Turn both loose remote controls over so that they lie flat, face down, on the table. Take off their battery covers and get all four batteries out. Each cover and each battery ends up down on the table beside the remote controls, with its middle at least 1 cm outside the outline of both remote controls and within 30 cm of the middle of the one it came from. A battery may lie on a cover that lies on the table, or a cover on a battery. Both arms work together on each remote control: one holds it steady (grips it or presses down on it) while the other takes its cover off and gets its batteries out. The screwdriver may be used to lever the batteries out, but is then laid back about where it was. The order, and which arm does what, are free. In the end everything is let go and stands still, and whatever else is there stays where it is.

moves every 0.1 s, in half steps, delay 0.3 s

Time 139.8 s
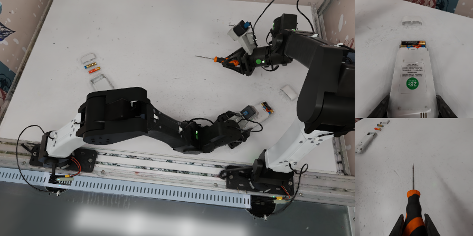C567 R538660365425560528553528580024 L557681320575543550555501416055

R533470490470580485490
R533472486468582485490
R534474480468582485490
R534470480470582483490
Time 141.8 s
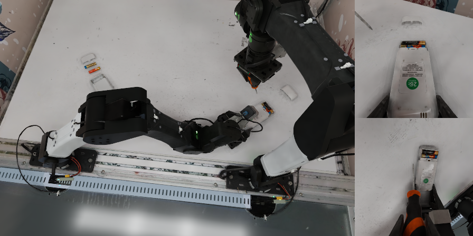C567 R554646336516598493562484423024 L557681320575543550555501416055

R512510521512504497490
R509500523512504499490
R507498523512502499490
R508496521512502497490
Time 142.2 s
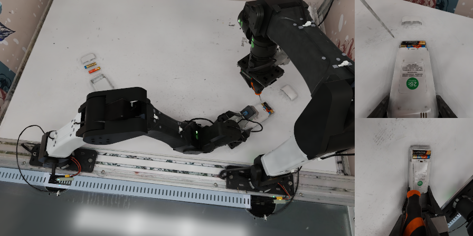C567 R558650333518597487556479420024 L557681320575543550555501416055

R506496519512502497490
R508496519510502497490
R508496519510502499490
R508498519510504499490
R506496519510502499490
R506496519510502499490
R506496519510502499490
R506496519510502499490
R506496519510502499490
R506496517510502497490
R504496514508502497490
R503496510506502499490
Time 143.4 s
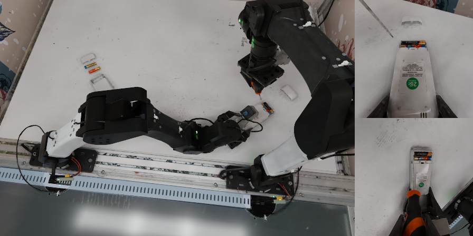C567 R558650334518598488556480419024 L557681320575543550555501416055

R501496508
R501496506
R501496506
R500496504
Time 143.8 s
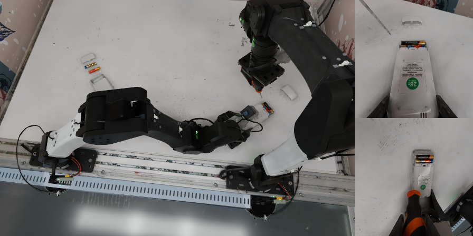C567 R559650335519598490555481419024 L557681320575543550555501416055

R501496506
R500496504
R500496504
R500496504
R500496504
R500496504
R500496504
R500496504
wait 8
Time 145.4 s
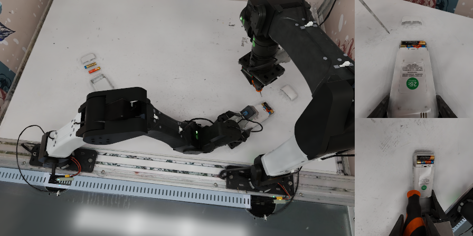C567 R559650336518598491555482418024 L557681320575543550555501416055

hold
R504506498
R506512495
R507516493
R507522487496500498490
R508524485494500499490
R508526485494500499490
